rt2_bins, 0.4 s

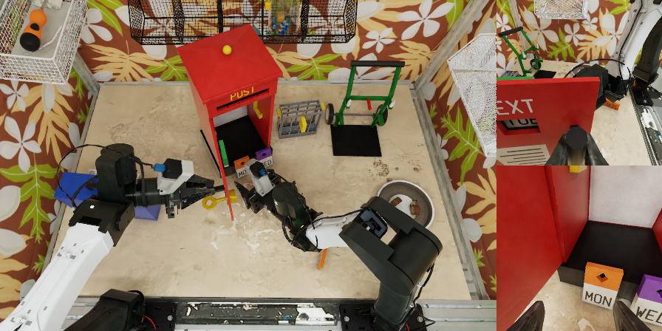R 346 29 82, 71 64 -29, 67 -75 -2, 62. L 246 104 256, 17 -96 -20, -99 -17 0, 16. Camera -5 10 855, 45 2 -89, 1 -100 -2

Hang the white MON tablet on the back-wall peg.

0 126 129 116 123 129 110 84 128 128 128 128 128 128 252
